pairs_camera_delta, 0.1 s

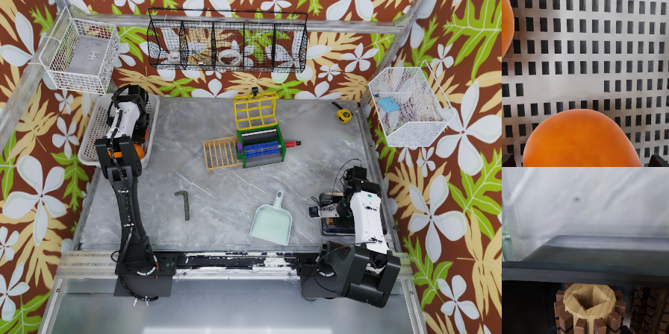R 300 185 943, -2 50 86, 1 -86 50, 35. L -473 -142 1141, -35 31 88, 2 -94 34, 85. Camera 981, 2 -49 -87

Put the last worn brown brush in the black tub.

R: position x=+1 y=-1 z=+2 rotation rx=+0.8 ry=-0.2 rz=-0.2 grip=-5 | L: position x=-1 y=+3 z=+7 rotation rx=-0.7 ry=+0.1 rz=-1.2 grip=+1
